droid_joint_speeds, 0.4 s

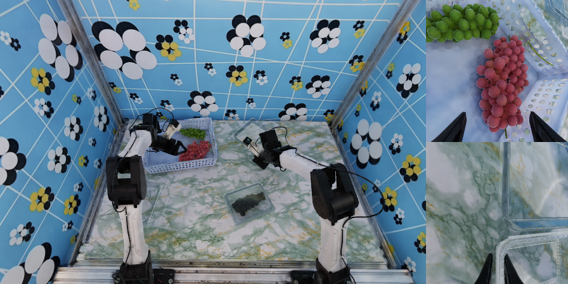R joints 19 120 84 -21 3 -34, 494 -141 40, 53 12 -84, 69 -63 35, 14. L joints 3 129 106 -48 39 24, 507 228 81, 29 -61 -74, -54 -74 40, 68. Camera -95 73 900, 62 0 -79, 1 -100 1

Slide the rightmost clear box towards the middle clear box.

[0.00, -0.01, 0.02, -0.04, 0.00, 0.01, 1.00, 0.00, 0.00, 0.00, 0.00, 0.00, 0.00, 0.28]
